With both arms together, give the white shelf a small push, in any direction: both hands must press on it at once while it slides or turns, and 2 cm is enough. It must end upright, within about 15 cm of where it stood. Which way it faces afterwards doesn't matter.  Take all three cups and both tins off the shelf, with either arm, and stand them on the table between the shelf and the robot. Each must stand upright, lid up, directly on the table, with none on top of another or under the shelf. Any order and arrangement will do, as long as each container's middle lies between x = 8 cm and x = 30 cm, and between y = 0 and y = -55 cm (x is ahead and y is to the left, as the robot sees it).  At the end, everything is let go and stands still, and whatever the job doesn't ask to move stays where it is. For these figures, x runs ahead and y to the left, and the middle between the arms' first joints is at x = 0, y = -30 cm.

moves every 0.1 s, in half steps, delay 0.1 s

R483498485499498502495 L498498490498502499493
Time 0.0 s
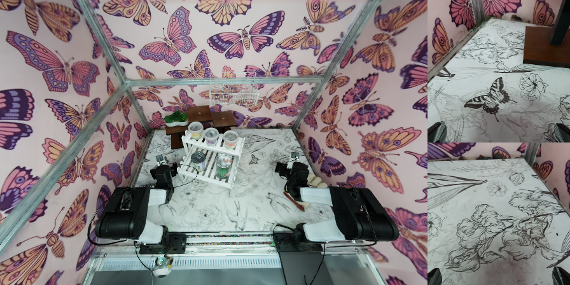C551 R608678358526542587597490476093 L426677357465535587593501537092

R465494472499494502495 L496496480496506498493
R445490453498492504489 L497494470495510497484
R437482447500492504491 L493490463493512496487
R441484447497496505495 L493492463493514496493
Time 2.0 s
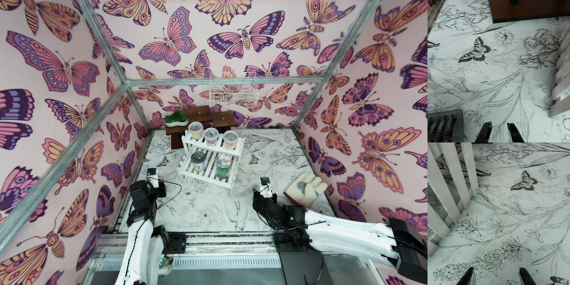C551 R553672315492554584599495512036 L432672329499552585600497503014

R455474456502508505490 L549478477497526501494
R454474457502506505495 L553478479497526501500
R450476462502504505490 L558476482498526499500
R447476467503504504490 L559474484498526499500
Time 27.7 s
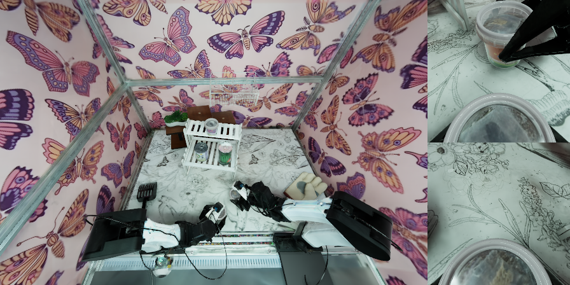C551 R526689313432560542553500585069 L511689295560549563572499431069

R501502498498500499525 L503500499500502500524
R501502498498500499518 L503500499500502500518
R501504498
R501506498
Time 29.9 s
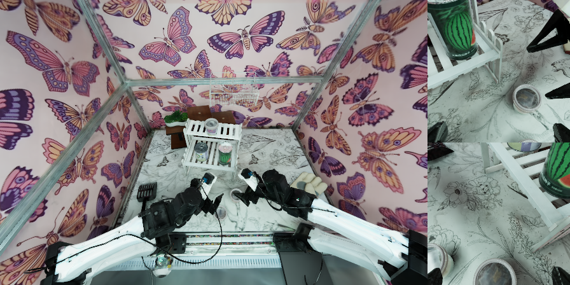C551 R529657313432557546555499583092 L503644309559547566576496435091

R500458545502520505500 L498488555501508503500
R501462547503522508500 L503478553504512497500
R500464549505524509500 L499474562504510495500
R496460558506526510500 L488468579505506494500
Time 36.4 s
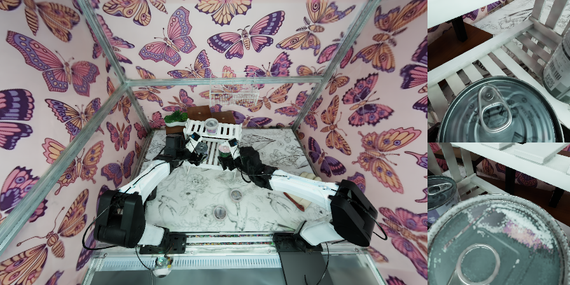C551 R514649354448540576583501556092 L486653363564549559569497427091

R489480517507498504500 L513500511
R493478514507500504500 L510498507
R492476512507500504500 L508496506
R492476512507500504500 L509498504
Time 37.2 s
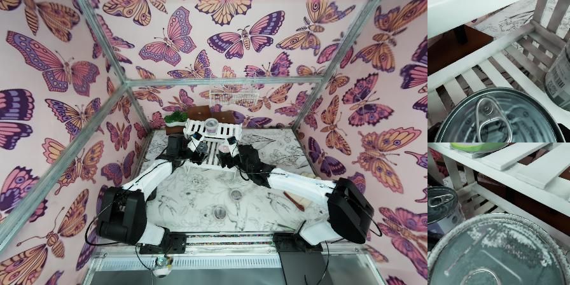C551 R512647356447537576582501557092 L488653365564548559569497428091

hold
hold
hold
hold
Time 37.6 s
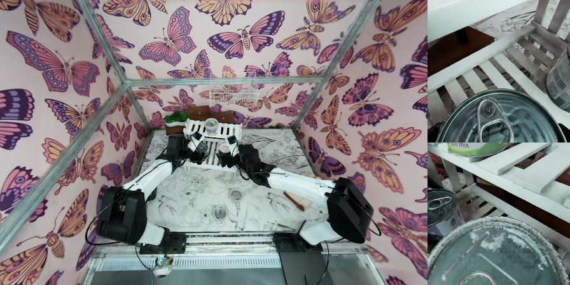C551 R513647357447536577583501556092 L488653365564548560570497428091

hold
R501502498500500500468 L501502498500500500469
R501502498500500500468 L501502498500500500469
R501502498500500500482 L499502497500500500482
R501502498500500500488 L499502497500500500488
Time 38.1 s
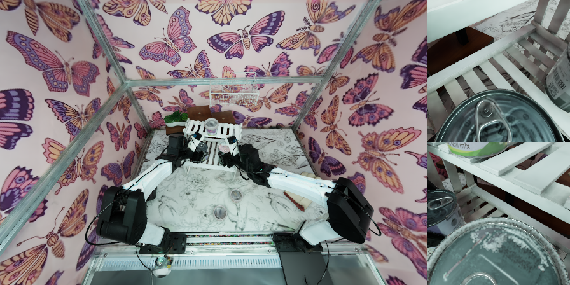C551 R512647357447536577582501557073 L488653365564548560570497428073

R501502498500500500488 L499500497500500500488
R501502498500500500488 L499502497500500500488
R500490496502500501490 L500490496
R499480493505500503490 L498480495
R499466488507500504490 L498466490
R498452481508498506490 L498454486
R499438475510500507490 L496440480
R497426470512500508490 L497428479
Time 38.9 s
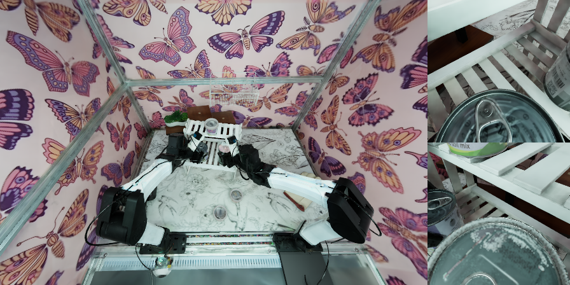C551 R513646357447536577582501557073 L488653364563550559570496428073

R497432474512500508490 L499434484505500498490
R501446485510502507490 L500446491505500498490
R504458493508502506490 L501462494
R504464495506502505490 L500470496
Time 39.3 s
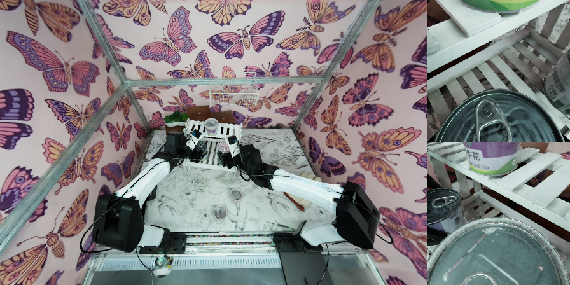C551 R511642354445534577582501558073 L488648362563550559570496428073

R503464495508502506490 L501468498505500498490
R503462495508502506490 L500464500508500497490
R503464495508502506490 L500466500508500497490
R502472496506502505490 L500472500508500497490
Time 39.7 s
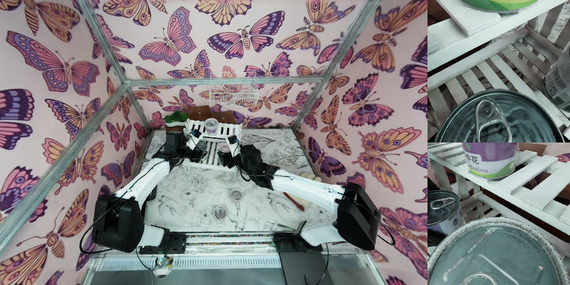C551 R512640353446533578582500557073 L488647362563550559570495429073

R500484500 L500484500
R499494502
hold
hold
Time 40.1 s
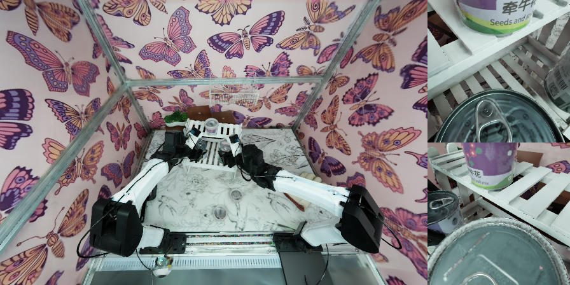C551 R512637353446531579583500556073 L487644362564548560570497429073

R497498501
R497498501
hold
hold
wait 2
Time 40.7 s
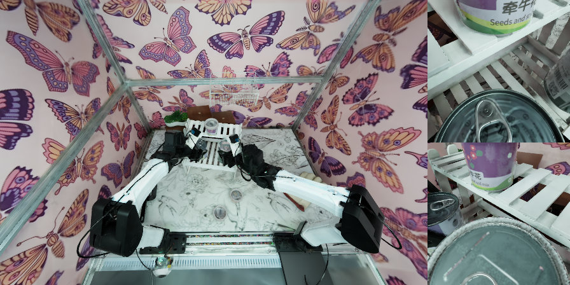C551 R512637353446530579583500556073 L487644362564548560570497429073

hold
hold
hold
hold
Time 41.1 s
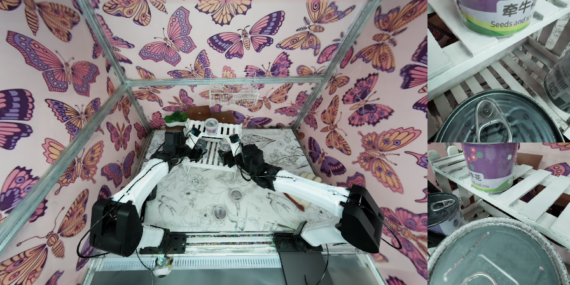C551 R512637353446530579583500556073 L487643362564548560570497429073

hold
R508496479 L502502479
R517490457498498499490 L502500459
R531484433 L500498436
R543482416 L501496420
R549490413494500495490 L499498415496496503490
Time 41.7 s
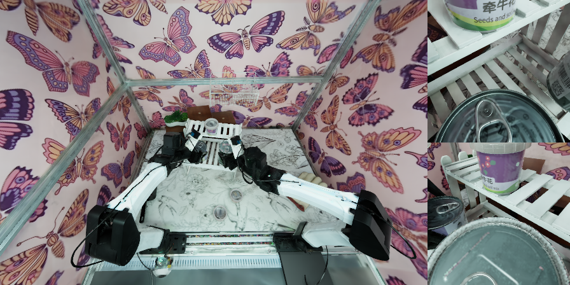C551 R513633347444527578581500558073 L488642357565546561569497428073

R538510441490502493490 L497510438494496504490
R542524442487502489490 L494520439491494505490
R546536438486502488490 L491528436488492505490
R554536422486502488490 L491530418488492505490
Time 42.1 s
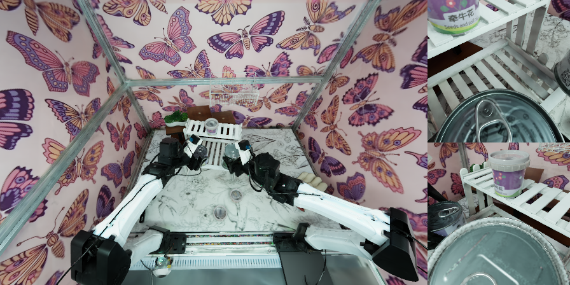C551 R517626338442524578580501559073 L489638348566543561569499427073

R543528439489502490490 L491524436490492506490
R552548463489502490490 L492538443491490505490
R561580481487502489490 L493560445490488506490
R570604481485502486490 L495576437488488507490
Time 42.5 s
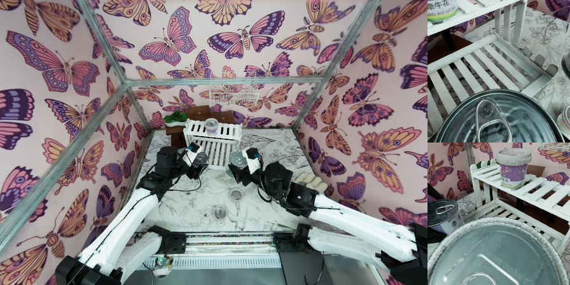C551 R522625327440524577579501561073 L490637338566543562569499428073

R564602491486498488490 L497576456493488505490
R555592502490494493490 L497576479497486505490
R549594513492492494490 L499588493497484505490
R528570507495492496490 L497564501500486504490
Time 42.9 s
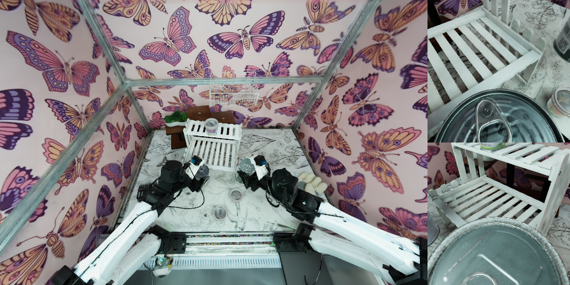C551 R534639327444531577581501559073 L491648328564547560570496429073

R522560504497488496490 L497554505504486502490
R522554509502488501490 L499552511506486501490
R537572516500488500490 L503572508506486501490
R525562508498490499490 L501560507504488502490
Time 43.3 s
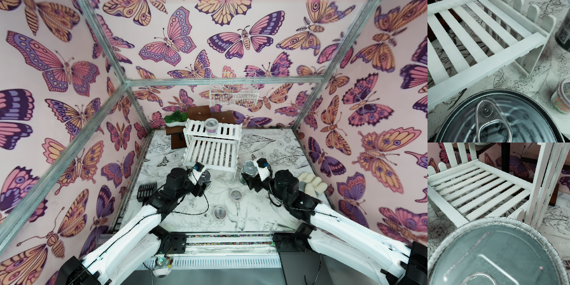C551 R540649329444534575580501559073 L492659326562548562572496431073

R518562504498486499490 L497556510504488502490
R516560503500486500490 L500550513507488499490
R527574509500488500490 L502562510506488501490
R519560503498490499490 L497552505504490502490
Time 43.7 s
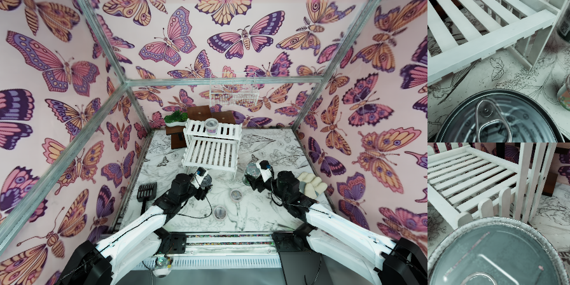C551 R547661333444536574580501560073 L494671326561549562574495432073

R504550495502488501490 L493538510506490501490
R496536494505488503490 L493524514510490498490
R500544496504492502490 L493532510507492499490
R504546495502494501490 L490536506505492503490
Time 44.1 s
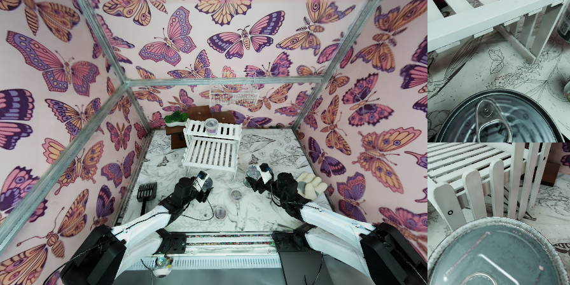C551 R549669334442537573579501562073 L494678326560549563574495433073

R503534495502494501490 L493528505505494503490
R503520495504494502490 L493518505505494503490
R501516494504496502490 L491516505505494503490
R502522492 L490520502504494502490
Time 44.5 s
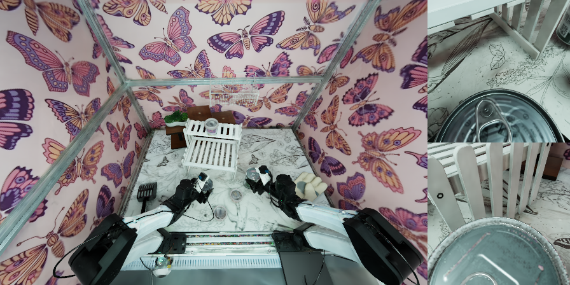C551 R549674334442536573578500562073 L495681326560548564575496434073

R503532488 L489526499501494503490
R504534487 L489530499500494504490
R504532487 L489526499500494504490
R503526488 L489520499503496504490
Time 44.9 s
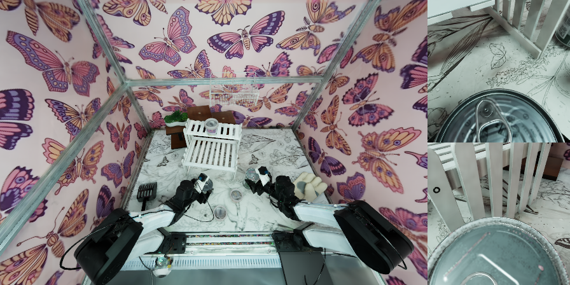C551 R549676334442536573578500562073 L495683327560548564575496434073

R503520488 L488516497503496504490
R503516488 L488514497500496504490
R503516488 L487514498500494504490
R504520487494496499490 L487514498499494506490
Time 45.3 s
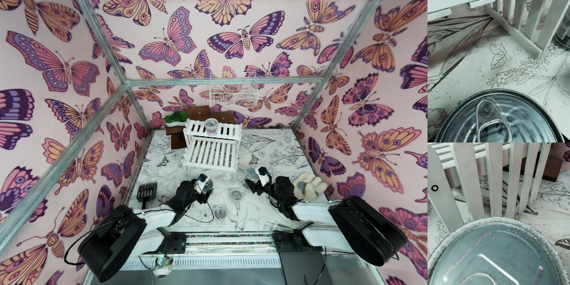C551 R549677335441534574578500562073 L495684327560547565575496434073

R505522485492496498490 L487514498499494506490
R504520487492496498490 L488516497497496505490
R501514489 L491514496
R501510494 L495508497
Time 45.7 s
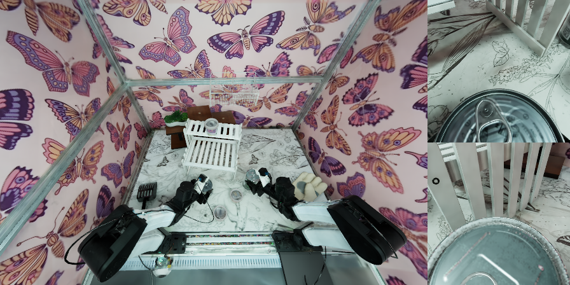C551 R549678334440535572577501563073 L494685327558548566576497435073

R501510494
R502508496
R501508498
R501506498
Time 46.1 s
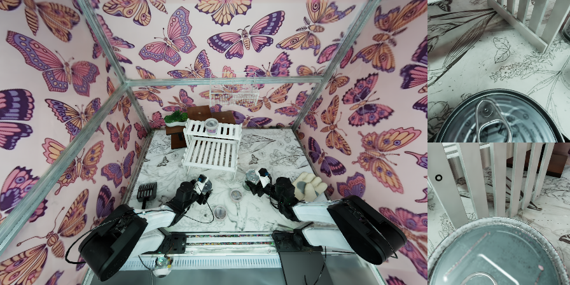C551 R549678333440536571577501564073 L493685326558548566576497436073

hold
hold
hold
hold
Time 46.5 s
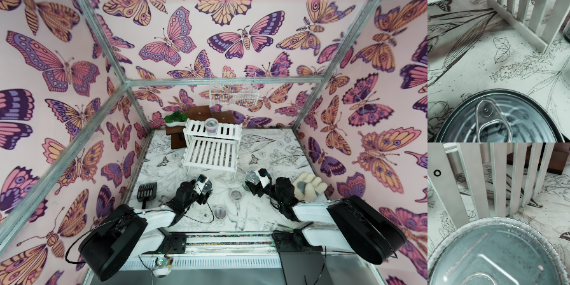C551 R549679333440537571577501564073 L493685326558548566576497436073

hold
R500498500502502501520 L500500500500500500519
R499498502502502501520 L500500500500500500519
R501498503502502501515 L500500500502500501515
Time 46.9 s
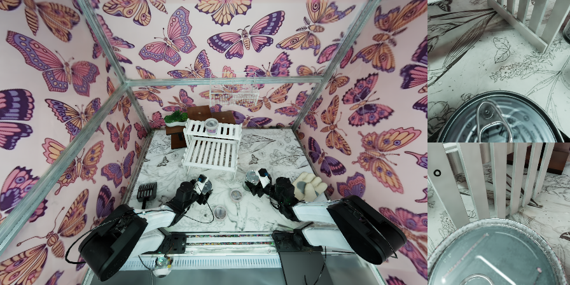C551 R549679333440536571577501564084 L493685326558548566576497436083

hold
R503506499
R501506498
R502506496
